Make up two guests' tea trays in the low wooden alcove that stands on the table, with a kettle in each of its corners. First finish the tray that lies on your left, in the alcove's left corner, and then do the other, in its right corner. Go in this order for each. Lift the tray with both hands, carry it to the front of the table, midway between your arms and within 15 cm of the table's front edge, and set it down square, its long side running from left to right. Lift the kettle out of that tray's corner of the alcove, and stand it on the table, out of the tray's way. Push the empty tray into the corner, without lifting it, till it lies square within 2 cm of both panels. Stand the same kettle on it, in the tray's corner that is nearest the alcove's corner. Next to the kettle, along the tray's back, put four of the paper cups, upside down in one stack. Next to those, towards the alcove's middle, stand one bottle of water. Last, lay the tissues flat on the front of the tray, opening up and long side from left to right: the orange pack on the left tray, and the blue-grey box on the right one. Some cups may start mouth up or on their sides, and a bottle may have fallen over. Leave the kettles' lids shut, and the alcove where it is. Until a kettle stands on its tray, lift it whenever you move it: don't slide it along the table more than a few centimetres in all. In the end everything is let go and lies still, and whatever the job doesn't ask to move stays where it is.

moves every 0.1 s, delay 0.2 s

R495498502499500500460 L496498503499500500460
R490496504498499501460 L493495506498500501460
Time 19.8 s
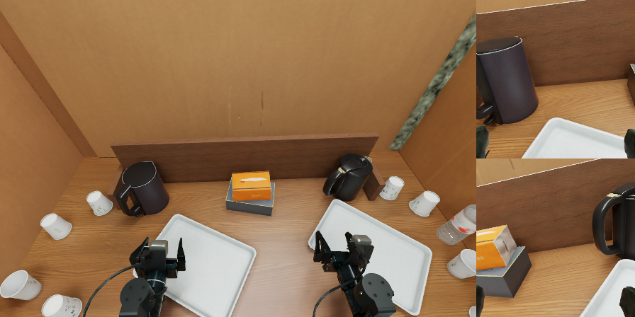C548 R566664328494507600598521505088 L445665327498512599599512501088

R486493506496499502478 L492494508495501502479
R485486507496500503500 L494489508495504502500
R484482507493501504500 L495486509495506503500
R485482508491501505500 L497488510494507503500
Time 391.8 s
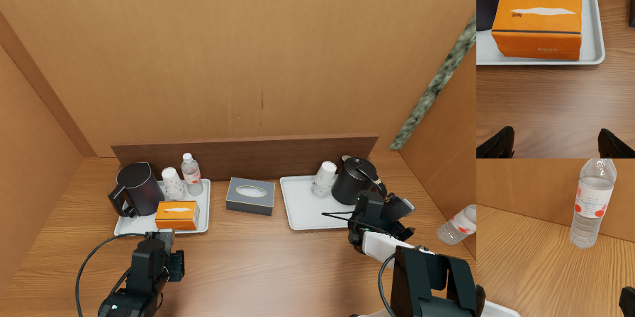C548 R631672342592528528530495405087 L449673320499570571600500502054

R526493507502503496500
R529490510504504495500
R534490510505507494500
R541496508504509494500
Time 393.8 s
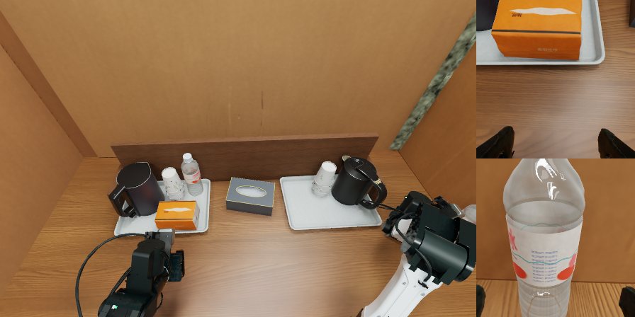C548 R672680341599517500500496400087 L449673320499570571600500502054

R506489508503498498500
R504488508503498497500
R504488508503498497500
R504488508503499497500
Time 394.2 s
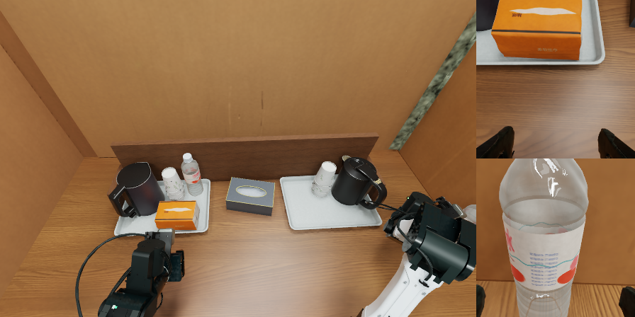C548 R674681341598518500501496400087 L449673320499570571600500502054

R504488507503499498500
R503489506503499498500
R501493504
R501495502
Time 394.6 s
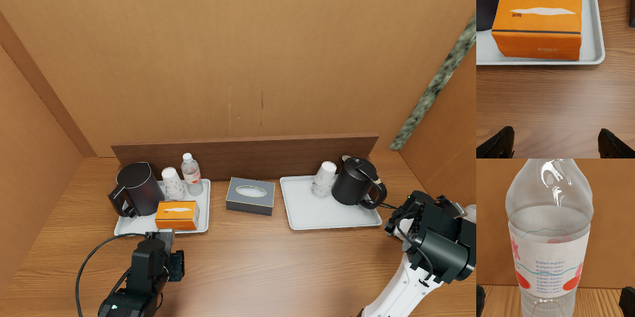C548 R675679342599516501501497400087 L449673320499570571600500502054

R500495501
R500496501
R500497500
R500497500
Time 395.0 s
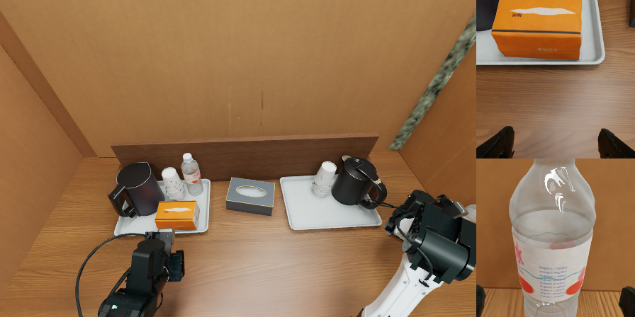C548 R675679342599516501502498400087 L449673320499570571600500502054

R500497500
R500497500
R500497500
R500497500
R500497500
R500498500
R500498500
R500498500
R500498500
R500498500
R513502501499500500500
R526505503
R535510502
R536524501496500503500
R530530501494499505500
R525529502494498505500
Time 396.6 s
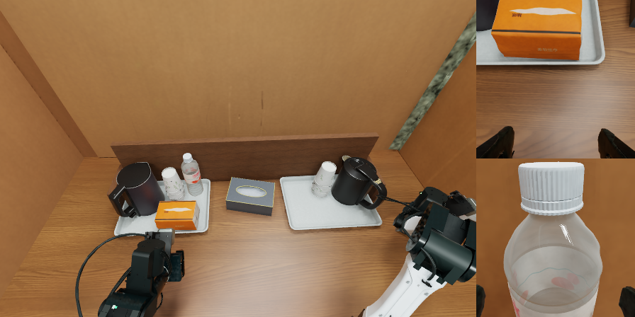C548 R686674343599512500500502400087 L449673320499570571600500502054

R513522503496498504500
R503518503497498503500
R498519503497498503500
R498520502496499504500
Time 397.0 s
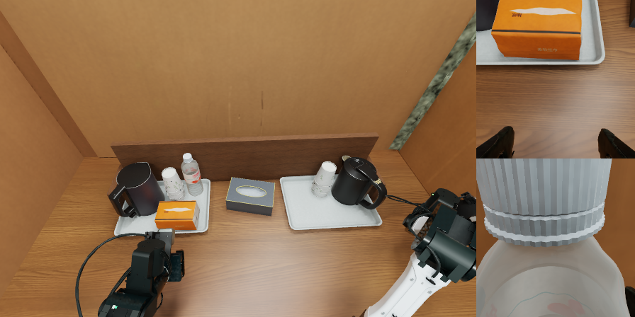C548 R692676343599512501500501400087 L449673320499570571600500502054

R498520502496499504500
R498520501497499503500
R498519502497499503463
R498520501496499503463
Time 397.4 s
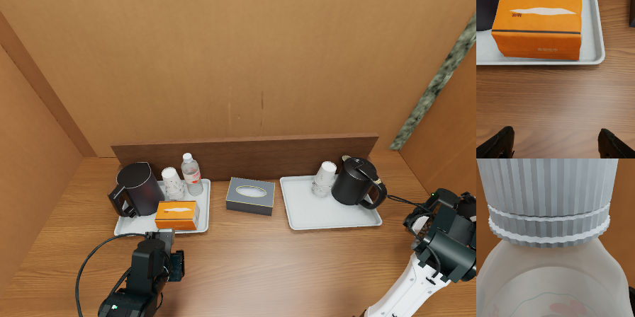C548 R692676343599513501501501400087 L449673320499570571600500502054

R498519501497500503482
R499518501497500503489
R499518500497500503489
R498517499497500503489
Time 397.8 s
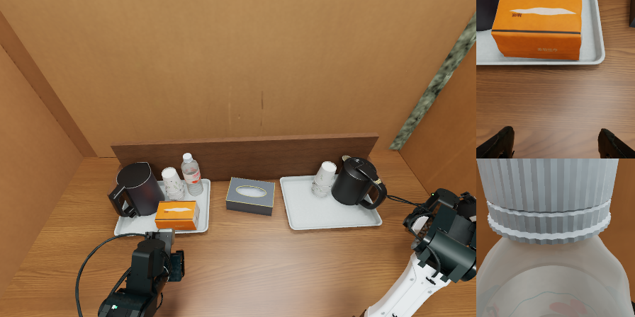C548 R692676343599512501501501400063 L449673320499570571600500502054

R498498499498500502490
R499479499500500501490
R499461499
R498446497
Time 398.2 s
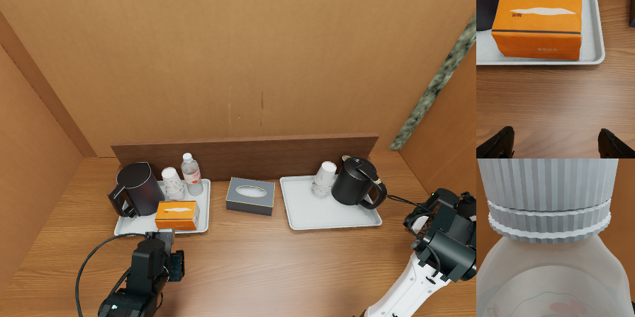C548 R692676344599513501501500400063 L449673320499570571600500502054

R490432502503498497490
R483418508506497494490
R485419508509497491490
R490420507512498488490
